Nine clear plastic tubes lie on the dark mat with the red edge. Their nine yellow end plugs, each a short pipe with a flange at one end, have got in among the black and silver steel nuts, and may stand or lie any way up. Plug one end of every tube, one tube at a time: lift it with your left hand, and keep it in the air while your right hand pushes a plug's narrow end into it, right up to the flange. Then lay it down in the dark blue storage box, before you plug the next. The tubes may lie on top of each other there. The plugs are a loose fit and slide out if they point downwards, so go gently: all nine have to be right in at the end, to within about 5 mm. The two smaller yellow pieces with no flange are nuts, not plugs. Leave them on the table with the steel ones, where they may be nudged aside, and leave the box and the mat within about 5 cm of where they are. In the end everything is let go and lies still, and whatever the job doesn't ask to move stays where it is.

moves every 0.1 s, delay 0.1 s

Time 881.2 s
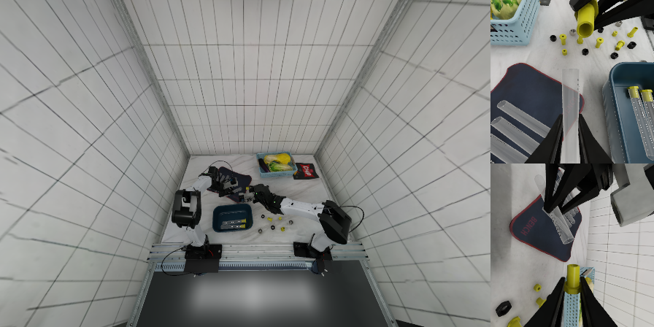C550 R504695363452550572492416553021 L480708361572569505510497401018

R479481502508493505490 L503487497502502495490
R481479501507494506490 L502491498502501496490
R484478500506496507490 L501495498
R486477500505497507490
R487479500504497507490
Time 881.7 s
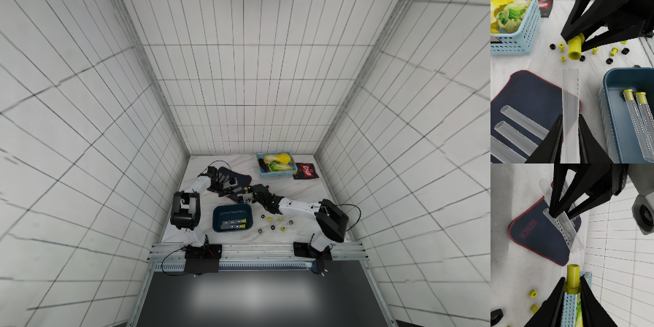C550 R502695363450548572488414549021 L481704360576565506509499400018

R488480500504497507490
R488480500504498507490
R489481500503498506490
R492484500503499504490
R495489501502499503490
